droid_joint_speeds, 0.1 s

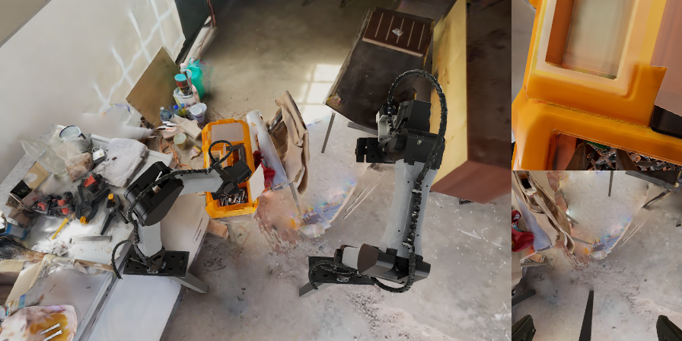R joints -12 76 99 -84 -5 -11, 272 -353 324, 49 -1 -87, 0 -100 1, 93. L joints -45 110 60 -32 -22 -66, 289 113 -1, 35 17 -92, 39 -92 -3, 24. Camera -157 -46 1000, 47 3 -88, 4 -100 -1

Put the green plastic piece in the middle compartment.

[0.00, 0.00, 0.00, 0.00, 0.00, 0.00, 0.00, 0.00, 0.01, -0.07, 0.08, 0.00, 0.00, 0.73]
